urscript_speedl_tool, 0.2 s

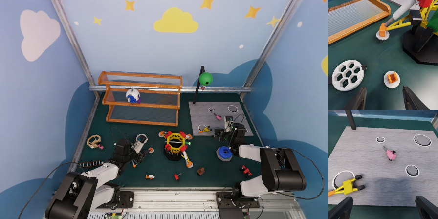R 384 803 511, 1 56 83, 100 -5 2, 93. L -96 823 390, 55 56 62, 74 1 -67, 55. Camera 882, 2 77 64, 100 -2 0

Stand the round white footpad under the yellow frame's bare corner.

speedl(in_tool([0.000, 0.000, 0.000, 0.00, 0.00, 0.00]), a=5) # right
rq_move(1) # right
speedl(in_tool([-0.025, 0.007, 0.017, -0.04, -0.10, -0.03]), a=5) # left
rq_move(115) # left
